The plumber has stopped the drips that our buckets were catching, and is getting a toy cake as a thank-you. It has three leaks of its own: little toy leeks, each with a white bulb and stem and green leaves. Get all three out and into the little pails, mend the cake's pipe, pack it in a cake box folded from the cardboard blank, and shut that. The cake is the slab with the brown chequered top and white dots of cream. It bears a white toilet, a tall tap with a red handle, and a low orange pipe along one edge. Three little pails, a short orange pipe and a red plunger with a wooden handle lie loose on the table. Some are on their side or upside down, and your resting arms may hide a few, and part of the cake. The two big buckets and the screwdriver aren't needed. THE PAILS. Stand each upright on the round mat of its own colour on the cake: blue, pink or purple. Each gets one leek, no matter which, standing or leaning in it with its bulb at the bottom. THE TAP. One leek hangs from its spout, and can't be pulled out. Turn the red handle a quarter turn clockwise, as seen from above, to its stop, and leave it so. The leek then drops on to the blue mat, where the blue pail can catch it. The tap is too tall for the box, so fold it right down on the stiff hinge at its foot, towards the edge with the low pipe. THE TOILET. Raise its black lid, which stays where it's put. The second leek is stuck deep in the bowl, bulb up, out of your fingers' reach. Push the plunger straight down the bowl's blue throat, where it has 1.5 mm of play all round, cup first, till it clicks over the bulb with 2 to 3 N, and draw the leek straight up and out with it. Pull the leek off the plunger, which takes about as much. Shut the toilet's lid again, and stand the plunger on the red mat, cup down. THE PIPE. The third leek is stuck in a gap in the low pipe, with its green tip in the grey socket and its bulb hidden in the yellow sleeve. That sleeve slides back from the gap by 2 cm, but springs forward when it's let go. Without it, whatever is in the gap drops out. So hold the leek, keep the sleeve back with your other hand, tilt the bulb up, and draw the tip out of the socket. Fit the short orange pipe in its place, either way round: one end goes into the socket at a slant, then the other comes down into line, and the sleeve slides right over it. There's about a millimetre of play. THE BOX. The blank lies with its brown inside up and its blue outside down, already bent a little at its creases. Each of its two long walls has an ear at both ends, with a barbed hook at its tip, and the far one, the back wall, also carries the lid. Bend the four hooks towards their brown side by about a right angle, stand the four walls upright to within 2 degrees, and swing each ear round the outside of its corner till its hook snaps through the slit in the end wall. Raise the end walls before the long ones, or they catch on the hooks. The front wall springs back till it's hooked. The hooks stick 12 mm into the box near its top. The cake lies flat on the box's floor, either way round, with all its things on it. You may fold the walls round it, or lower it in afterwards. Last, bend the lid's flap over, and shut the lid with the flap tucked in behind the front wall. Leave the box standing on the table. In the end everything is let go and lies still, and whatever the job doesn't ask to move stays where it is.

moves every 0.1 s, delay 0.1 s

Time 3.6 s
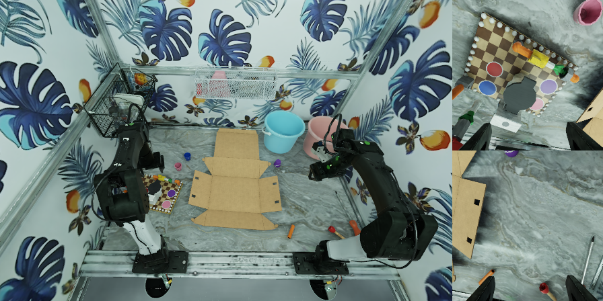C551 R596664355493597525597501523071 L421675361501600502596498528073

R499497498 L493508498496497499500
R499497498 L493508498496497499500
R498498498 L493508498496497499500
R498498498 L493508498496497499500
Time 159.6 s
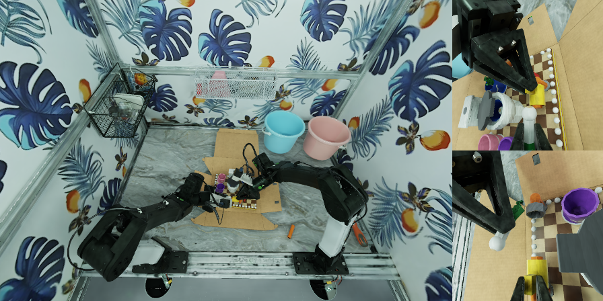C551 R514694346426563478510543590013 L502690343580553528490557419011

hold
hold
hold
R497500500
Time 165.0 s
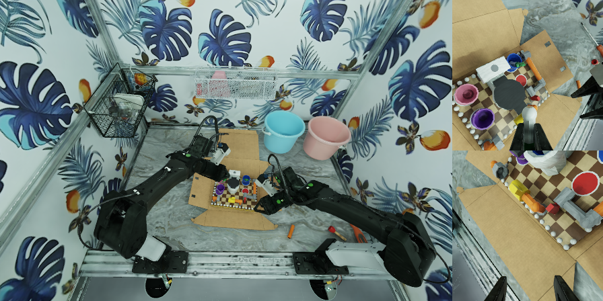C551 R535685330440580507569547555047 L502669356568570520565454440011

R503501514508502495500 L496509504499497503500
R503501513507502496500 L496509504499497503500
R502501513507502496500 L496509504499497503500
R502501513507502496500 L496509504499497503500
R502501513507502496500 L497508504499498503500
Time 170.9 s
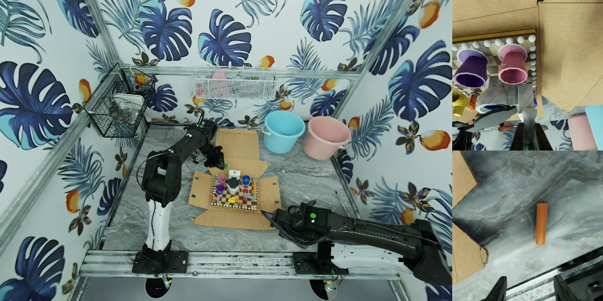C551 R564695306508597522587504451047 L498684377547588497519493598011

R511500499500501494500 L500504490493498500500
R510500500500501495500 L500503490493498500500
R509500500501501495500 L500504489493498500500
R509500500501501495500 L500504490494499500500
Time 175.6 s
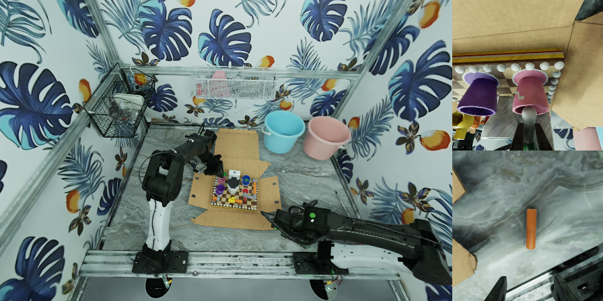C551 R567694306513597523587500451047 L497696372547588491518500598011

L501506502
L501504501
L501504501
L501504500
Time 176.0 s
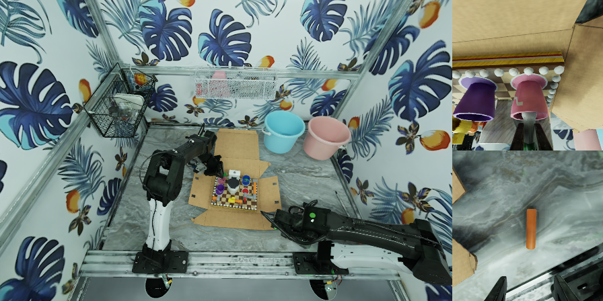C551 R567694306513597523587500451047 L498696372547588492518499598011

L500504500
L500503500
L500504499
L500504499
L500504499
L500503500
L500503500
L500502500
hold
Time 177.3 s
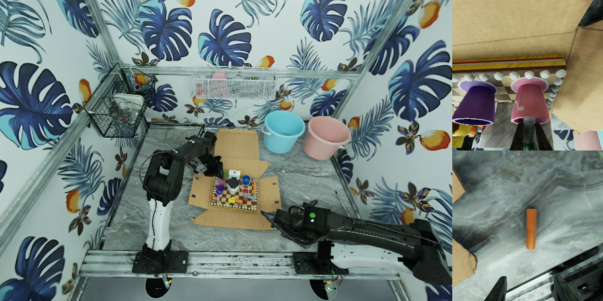C551 R567694306513597523587500451047 L498697372548588492518499598011

hold
hold
R503515502500501500495 L500499500500500500514
R505529505500502500495 L500499500500500500513
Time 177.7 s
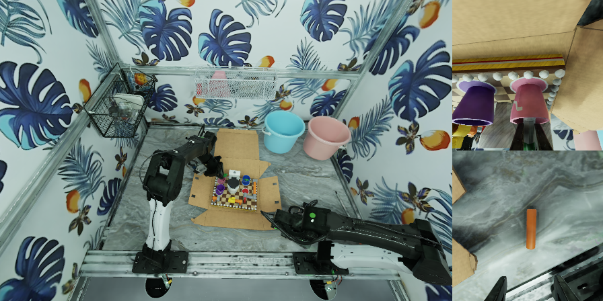C551 R567695306513597522587500450046 L498697372548587492518499598015

R506538507500501500494 L500499500500500500509
R500537509501500502494
R494531511502498504494
R492527512503497505495
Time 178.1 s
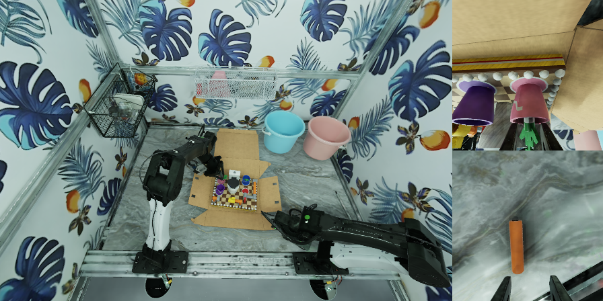C551 R572706306518596519584495447038 L498697372548587492518499598023

R491516510503497505500
R494510506502497503500
R493503505502497503500 L498490501
R495502504502498502500 L496483501
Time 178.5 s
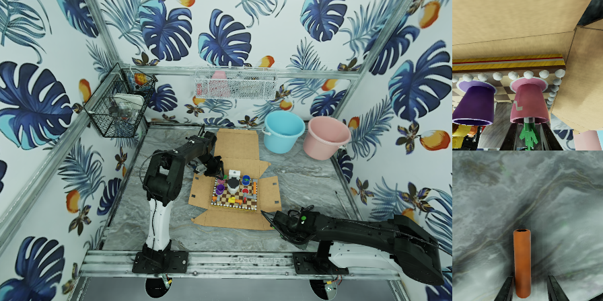C551 R571711308515597521585498447034 L498697372548587492518499598023

R497502502 L494477502
R498502502 L495479502
R499501501 L496479501
L496479499
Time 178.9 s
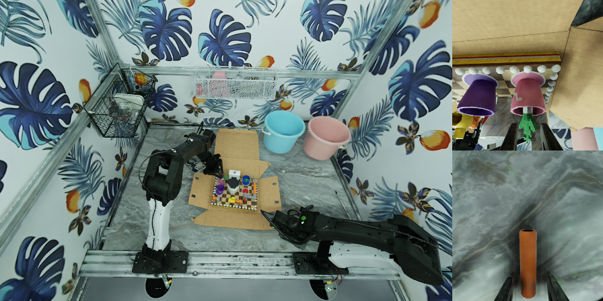C551 R570711309515597522585499447034 L496695373547588491516501599023

L497477501
L497476502503501499500
L497476502503501499500
L497476501503501499500
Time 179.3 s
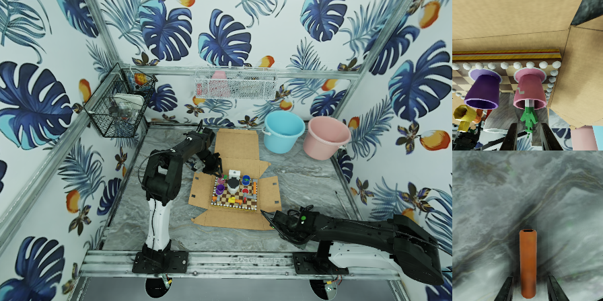C551 R570711309515597522585499447034 L496692373547588490516502599023

L497475501503502499500
L497477501504502499500
L498480501504502499500
L498483500504501499500
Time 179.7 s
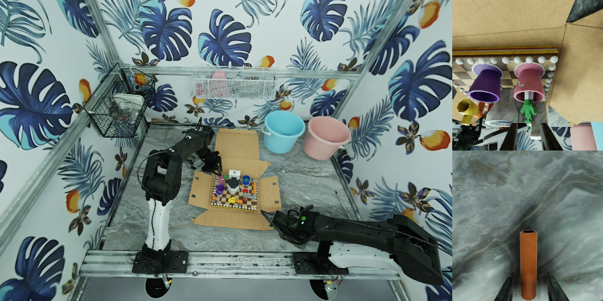C551 R570711309514596522585499448034 L495690373547588490517503599023

L499483500504501499500
L499483501504501499500
L499484501504501499500
L499484501504501499500
L499484501504501499500
L499484501504501499500
L499484501504501499500
L499486501504501499500
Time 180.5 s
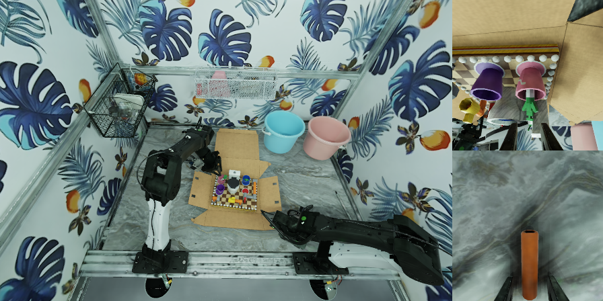C551 R570711309514596522585500448034 L495688373547588490517502599023

L500490502
L500497501
hold
hold
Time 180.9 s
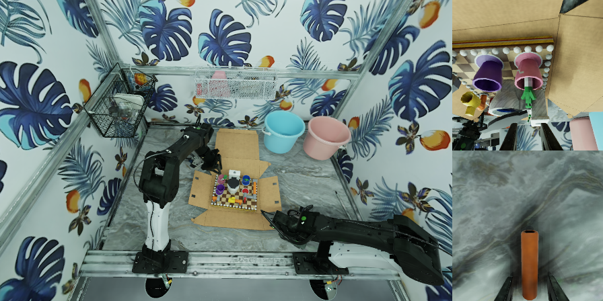C551 R570711309514596522585500448034 L495686373548588493518499598023

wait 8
R500500500500500500495 L501497499506503496500
R500500500500500500495 L502493497512505492500
R500500500500500500490 L504488495518507488500
R500500500500500500490 L507482497522508485500
R500500500500500500490 L511479502525509483500
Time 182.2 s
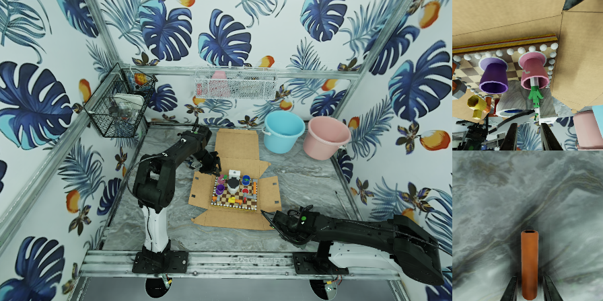C551 R570711309514596522585500448022 L494684369553585500522486597023

R500500500500500500490 L512481503525510483500
R500500500500500500491 L512482503525510483500
R500500500500500500493 L512482504525510482500
R500485500500500500495 L512480504526511482500
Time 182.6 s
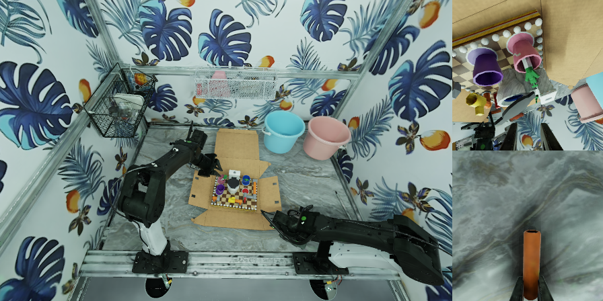C551 R570711309514596522585500448014 L496680367564576512527464589023

R500470500500500501495 L513478504526511482500
R499471501500500501505 L512481505521508486500
R493467506501499504500 L511481504520508486500
R492468507500497506500 L511481504521508486500
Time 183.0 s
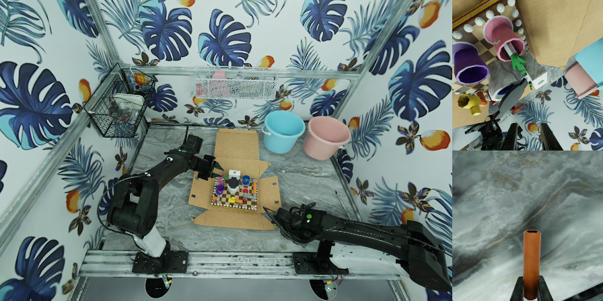C551 R569704310511596524585503448014 L497677366572566519528447580023

R491470508501497507500 L509483502518508488500
R484469513502495512500 L509481502520508487500
R479470515502493515500 L509478501522509485500
R480475513502494514500 L508481500519508487500
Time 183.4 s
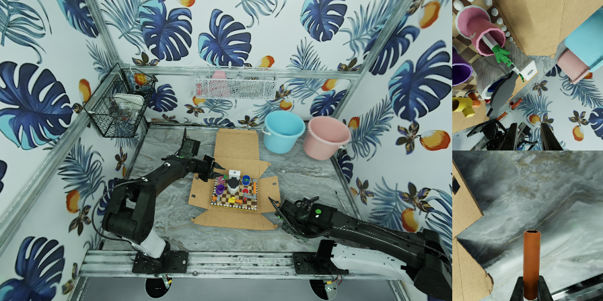C551 R566695314501596528585513450014 L499675365580555524526432568023

R474472516504492517500 L509479500521508487500
R470470518505491519500 L510476501523509486500
R472473518504492518500 L508479500520508487500
R467468521506492521500 L508477500522509486520
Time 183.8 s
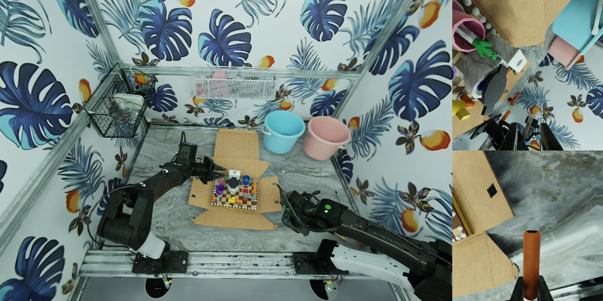C551 R562689318489595530585524453014 L500673364585546526524422558023

R465466523507491523500 L508476499524509485520
R468468521507492521500 L507478498521508487511
R465464523508491522500 L507475497523509487500
R462460525509490524500 L507472497525509486500
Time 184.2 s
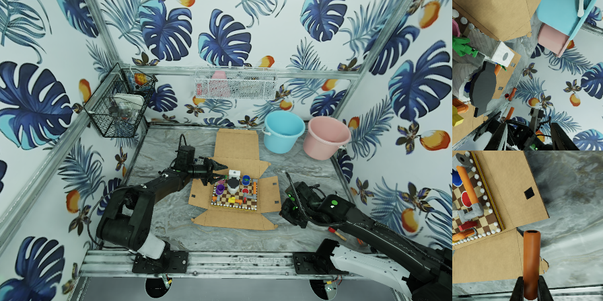C551 R557683322473591532582539457014 L501670363590533527519413545043

R466464523508491521500 L506475497522508487500
R464462525510491523500 L506475495523509486500
R461462527510490526500 L506474495524509485500
R467466523509492522500 L504480496519508488500
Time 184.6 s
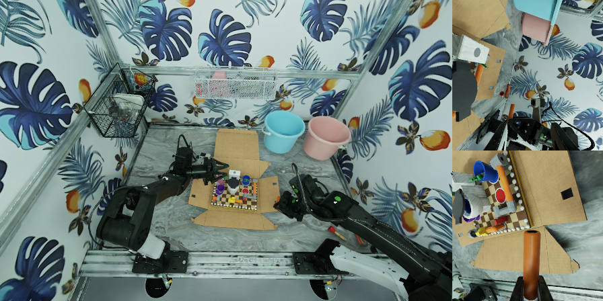C551 R549677328455583534574556463014 L503664362595517525511404525043

R464465526511491524500 L504482495520508488500
R461463527512490526500 L505480493522509486500
R458463533513490529500 L504485493518507489500
R457466533514489530500 L502488494513505492500
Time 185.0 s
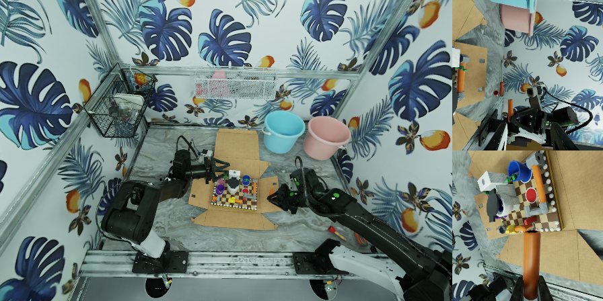C551 R542671335439571536564571469014 L504662361598505521503401511043

R457469532514488531500 L501487495510504495500
R458469531514489532500 L501491496508503496500
R458465532515489533500 L501496497505502497500
R458461532516489534500 L501497497504502498500
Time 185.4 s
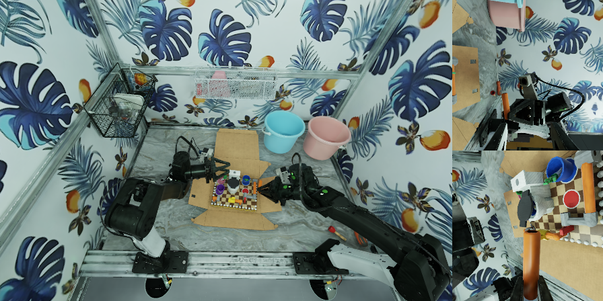C551 R533671342424555535549583475014 L504659360598501519500400505043

R468462523515491527500 L501500498503502498500
R471461520515492526500 L500501498503501499500
R474460518515492525500 L501501498503501499500
R475466518514492523500 L500501498503501499500
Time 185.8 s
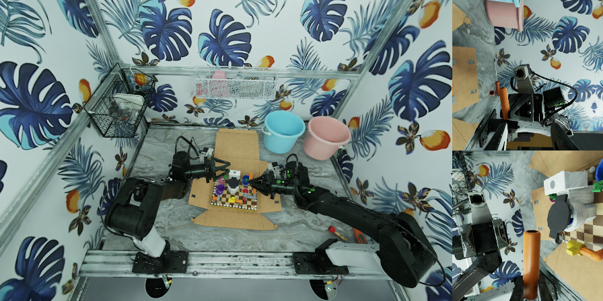C551 R524667350412533534529594484014 L504659360598500519499400504043

R482470511512493518500 L500501498503501499500
R485469508512494517500 L500501498503501499500
R487470507511494515500 L500501498503501499500
R487476507510494514500 L500501498503501499500
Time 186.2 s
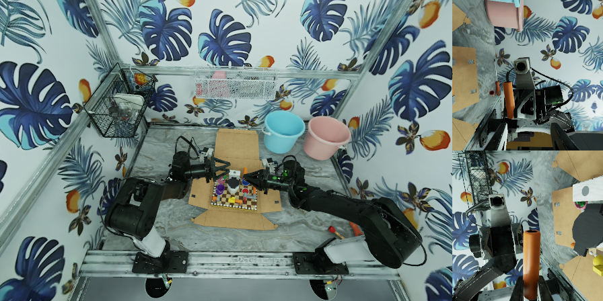C551 R519664354408519533516598489014 L504659360598500519499400503043

R488479505509494512500 L500501498
R489477505509494512500
R489476504509494512500
R489476504509494512500
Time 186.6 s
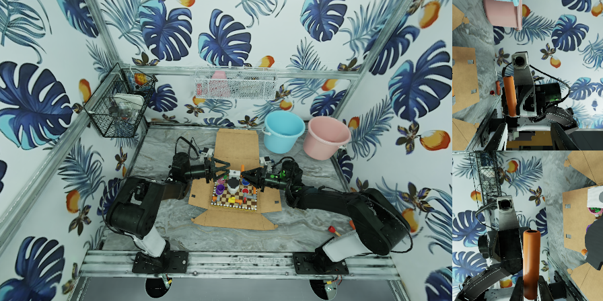C551 R517665357406513532510599490014 L504659360598499518499400501043

R490476503509494511500
R492476502509495509500
R493475500509495507500
R494476500509496506500
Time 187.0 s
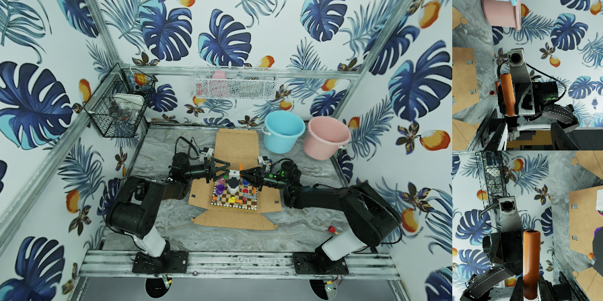C551 R516664358405508531505599491014 L504659360598499518499400500043

R495479500508496505500
R495480500508496505500
R495481500507496505500
R495481500507496505500
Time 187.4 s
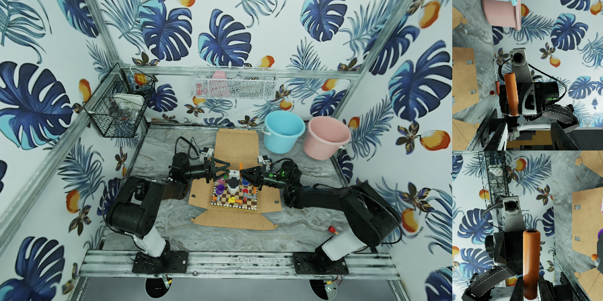C551 R516663358405507531505600492014 L504659360598499518499400500043

R495482500507496504500
R495482500507496504500
R495482500507496504500
R495483499507496504500
R496483499507496504500
R496483500507496504500
R496483500507496504500
R495483499507496504500
R495483499507496504500
R495483499507496504500
R496483500507496504500
R496483500507496504500
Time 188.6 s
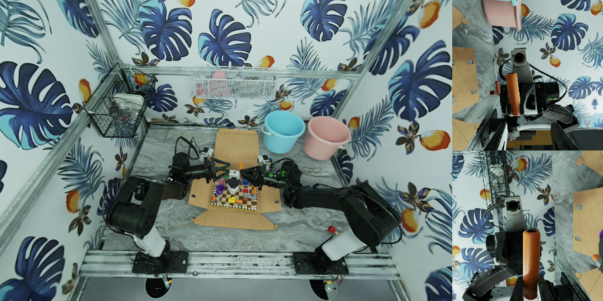C551 R516663358405506531504600492014 L504659360598499518499400501043

R496485500506497504500
R496488499505497503500
R496489499505497503500
R497489500504497503500
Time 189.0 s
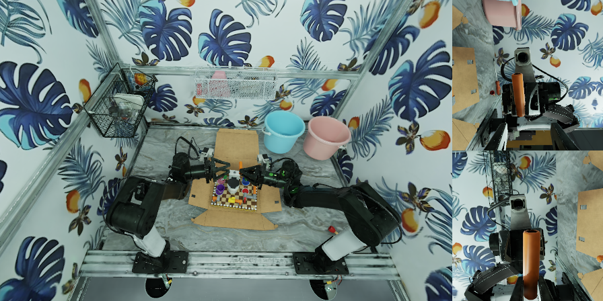C551 R515661358405505530503600494014 L504659360598499518499400501043

R497489500504498503500
R497490500504498502500
R497489500504498502500 L506500503499503500495
R498490501504498502500 L510500506499506500495
R498490501504498502500 L513499507499508500490
R497490500504498502500 L511494505501507499493
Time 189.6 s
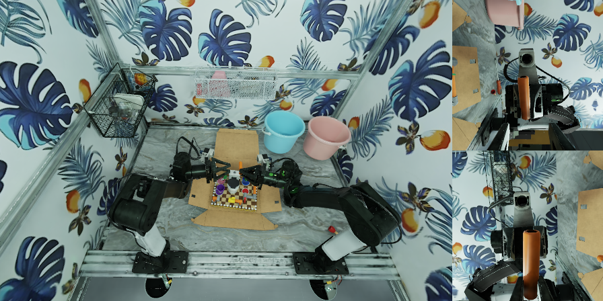C551 R515661358405504530503600494014 L505661362599500516499400504036

R497489500504498502500 L510493502502507499500
R497489500504498502500 L511493500501507499500
R498490501504498502500 L512493502501507499500
R497490500504498502500 L512493502501507499500
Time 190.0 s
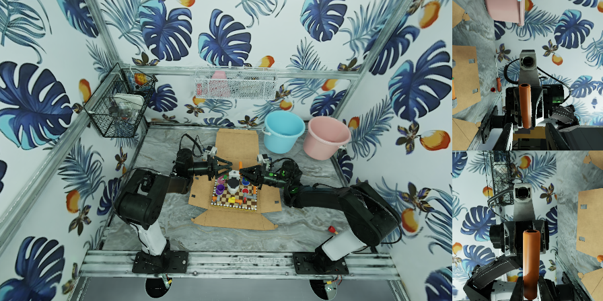C551 R515661358405504530503600494014 L507661363599500511499400504032

R497490500504498502500 L512494502501508499500
R497490500504498502500 L510494501501507499500
R498490501504498502500 L508494500501505499500
R498490501504498502500 L505494498501503499500
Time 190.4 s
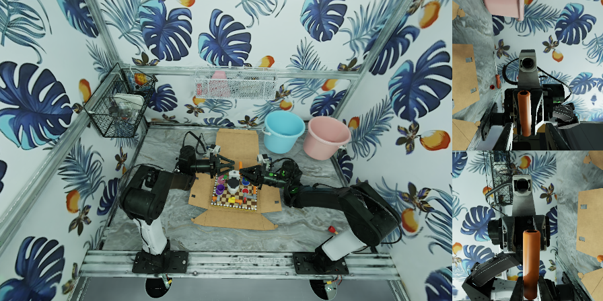C551 R515661358405504530503600494014 L509661364600499507499400505032

R498491500504498502500 L505493498502503499500
R497492499504498502500 L505493499502502499500
R498492499504498502500 L505493499502502499500
R498492500504498502500 L504493499502502499500
R498493500503498502500 L504493499502502499500
R498493499503498502500 L504493499502502499500
R498493500503498502500 L504493499502502499500
R498493500503498502500 L504493499502502499500
R498493500503498502500 L504494500
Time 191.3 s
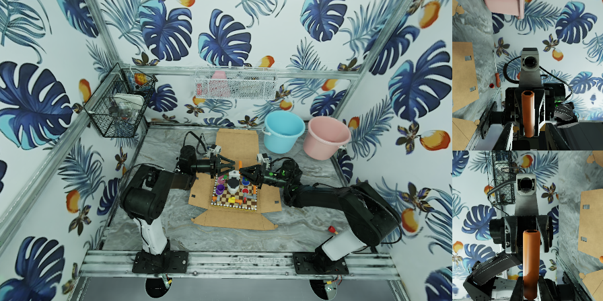C551 R515660358404504529502600495014 L510661364600499506499400505032

R498493500503498502500 L503495500
R498493500503499502500 L501498500
R498494500503499501500
R499496499
